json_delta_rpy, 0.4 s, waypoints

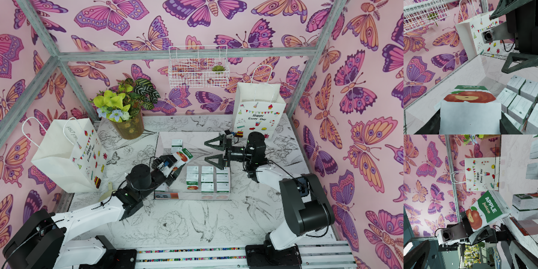R 321 -72 245, 13 99 -2, -8 -1 -100, 92. L 301 40 224, 74 -66 -16, -66 -67 -33, 50. Camera -133 -40 919, 62 -1 -78, -3 -100 -1

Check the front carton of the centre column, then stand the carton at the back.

{"right": {"position": {"x": 0.3, "y": -1.0, "z": -7.9}, "rotation": {"roll": 0.0, "pitch": -1.5, "yaw": 3.1}}, "left": {"position": {"x": 10.1, "y": 2.6, "z": 12.2}, "rotation": {"roll": 52.0, "pitch": -32.9, "yaw": -14.3}, "grip": 0.42}}
